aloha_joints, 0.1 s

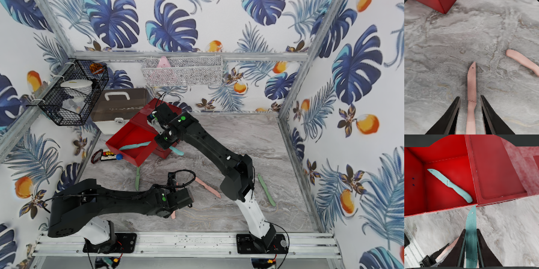R joints 48 126 135 -65 -2 -2, 358 106 229, 33 43 -84, 78 -62 -1, 18. L joints -68 92 44 -27 -32 -65, 191 66 40, 57 0 -82, 1 -100 0, 37. Camera -120 -64 872, 63 0 -78, 0 -100 0
[-1.187, 1.604, 0.767, -0.478, -0.561, -1.128, 0.40, 0.842, 2.207, 2.363, -1.141, -0.040, -0.041, 0.20]

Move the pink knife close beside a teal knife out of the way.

[-1.150, 1.635, 0.726, -0.364, -0.536, -1.072, 0.41, 0.842, 2.207, 2.363, -1.141, -0.040, -0.041, 0.00]
